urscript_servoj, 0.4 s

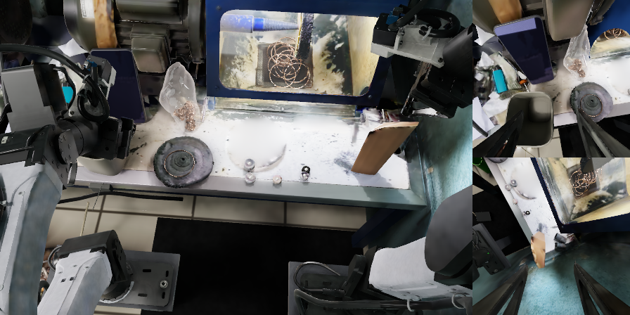R joints -16 85 90 -87 -12 -83, 267 -250 241, 21 17 -96, 91 -39 13, 65. L joints 16 47 32 -36 15 23, 244 237 134, 66 -7 -74, -18 -98 -6, 74. Camera -85 -8 680, 46 3 -89, 7 -100 0
servoj([-0.2814, 1.4748, 1.5756, -1.5194, -0.2180, -1.4487]) # right
rq_move(73) # right
servoj([0.2845, 0.8224, 0.5557, -0.6214, 0.2564, 0.3954]) # left
rq_move(49) # left

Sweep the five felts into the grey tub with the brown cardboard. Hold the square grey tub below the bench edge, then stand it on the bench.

servoj([-0.2570, 1.4986, 1.5489, -1.5270, -0.1953, -1.6010]) # right
rq_move(74) # right
servoj([0.2854, 0.8234, 0.5573, -0.6222, 0.2570, 0.3954]) # left
rq_move(46) # left
